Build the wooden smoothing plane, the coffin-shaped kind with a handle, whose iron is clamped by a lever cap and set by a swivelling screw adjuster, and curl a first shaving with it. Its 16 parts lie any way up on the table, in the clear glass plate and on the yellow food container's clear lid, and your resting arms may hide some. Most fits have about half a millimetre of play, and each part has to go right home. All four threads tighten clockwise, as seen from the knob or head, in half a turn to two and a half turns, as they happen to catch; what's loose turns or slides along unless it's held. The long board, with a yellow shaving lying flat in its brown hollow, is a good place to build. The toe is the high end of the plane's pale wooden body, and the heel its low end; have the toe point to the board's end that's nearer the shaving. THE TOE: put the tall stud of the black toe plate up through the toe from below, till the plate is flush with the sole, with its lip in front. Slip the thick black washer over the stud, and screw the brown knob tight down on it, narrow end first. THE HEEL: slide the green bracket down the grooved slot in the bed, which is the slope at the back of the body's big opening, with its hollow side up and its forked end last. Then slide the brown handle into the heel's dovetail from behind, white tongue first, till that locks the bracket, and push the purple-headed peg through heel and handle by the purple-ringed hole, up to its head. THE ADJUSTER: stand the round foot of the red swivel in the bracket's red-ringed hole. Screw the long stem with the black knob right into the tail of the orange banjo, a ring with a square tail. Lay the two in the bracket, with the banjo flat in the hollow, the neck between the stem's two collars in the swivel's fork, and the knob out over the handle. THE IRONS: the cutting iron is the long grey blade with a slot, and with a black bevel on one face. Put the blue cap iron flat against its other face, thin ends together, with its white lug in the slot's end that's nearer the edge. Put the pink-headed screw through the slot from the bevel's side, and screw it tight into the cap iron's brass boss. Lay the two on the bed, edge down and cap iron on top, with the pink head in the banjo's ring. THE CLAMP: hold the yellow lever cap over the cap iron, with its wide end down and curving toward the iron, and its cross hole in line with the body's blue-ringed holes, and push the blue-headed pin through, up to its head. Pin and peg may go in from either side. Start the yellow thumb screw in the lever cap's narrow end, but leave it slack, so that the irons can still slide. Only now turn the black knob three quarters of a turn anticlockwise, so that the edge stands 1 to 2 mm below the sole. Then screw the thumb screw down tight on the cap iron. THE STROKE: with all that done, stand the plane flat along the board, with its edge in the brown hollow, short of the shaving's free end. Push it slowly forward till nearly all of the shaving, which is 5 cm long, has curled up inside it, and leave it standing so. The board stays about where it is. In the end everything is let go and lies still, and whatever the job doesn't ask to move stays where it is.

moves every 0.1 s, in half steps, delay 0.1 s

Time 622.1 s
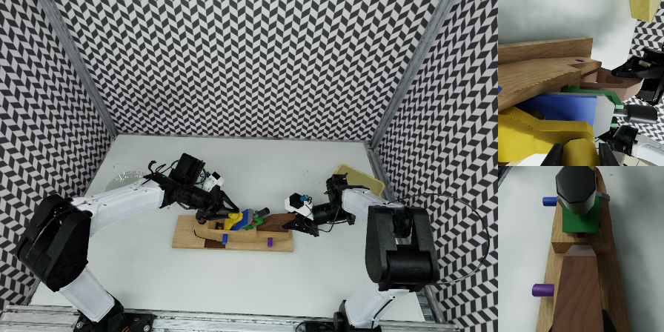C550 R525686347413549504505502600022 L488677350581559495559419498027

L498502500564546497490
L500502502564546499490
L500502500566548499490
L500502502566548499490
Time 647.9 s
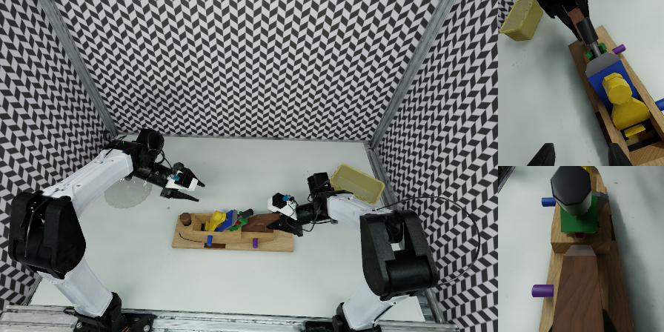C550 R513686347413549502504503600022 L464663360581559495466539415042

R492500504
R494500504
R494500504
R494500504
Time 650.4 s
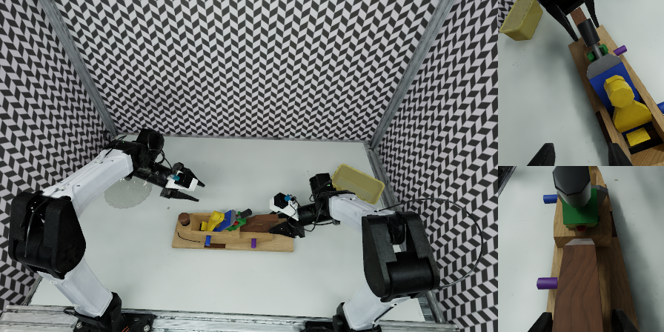C550 R517684347413550504507505600046 L464663360581559495466539415042

R554444494504494502500
R554448488502494500500
R535466484500494500500
R515482483498494502500
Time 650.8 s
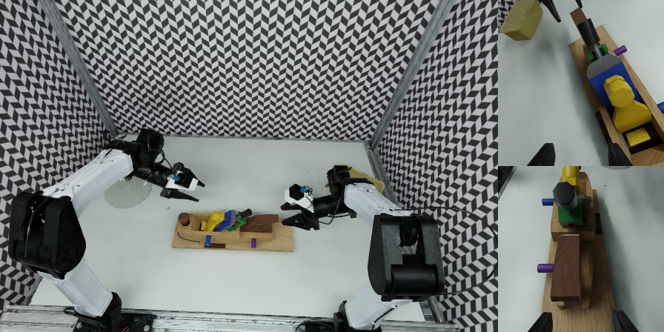C550 R526676349413550506507501600046 L464663360581559495466539415042

R501494484496494502500
R500496492
R500496498
R500496502
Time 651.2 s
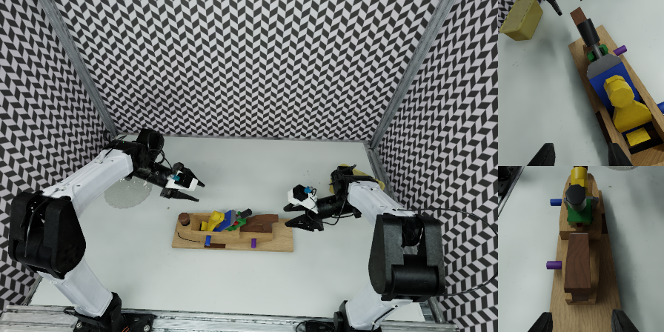C550 R526676347413550503505502600046 L464663360581559495466539415042

R500496504
hold
hold
R502504500
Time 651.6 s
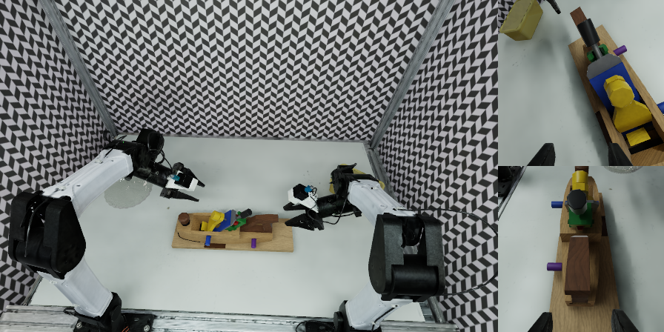C550 R526675347413549503504502600046 L464663360581559495466539415042

hold
hold
hold
hold
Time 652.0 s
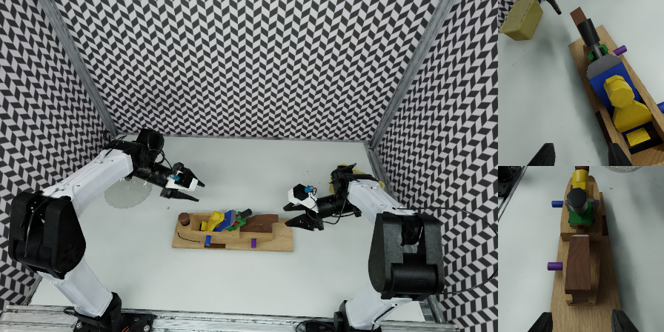C550 R526675347413549502504502600046 L464663360581559495466539415042

hold
hold
hold
hold
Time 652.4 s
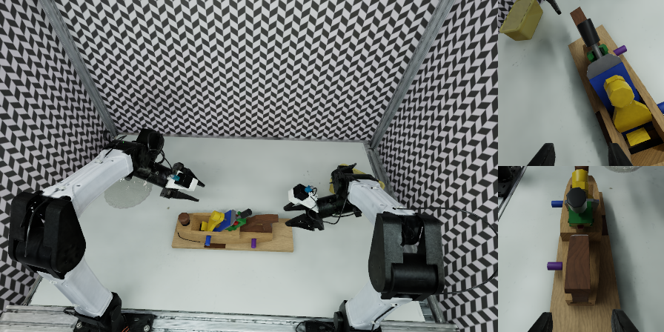C550 R526675347413549503504502600046 L464663360581559495466539415042

hold
hold
hold
hold
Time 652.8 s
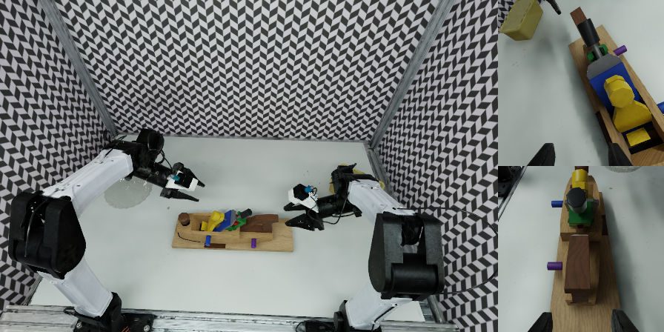C550 R526675347413549503504502600046 L464663360581559495466539415042

hold
hold
hold
hold
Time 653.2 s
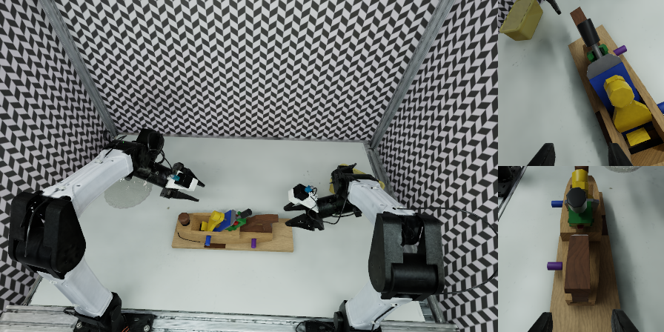C550 R526675347413549503504502600046 L464663360581559495466539415042

done
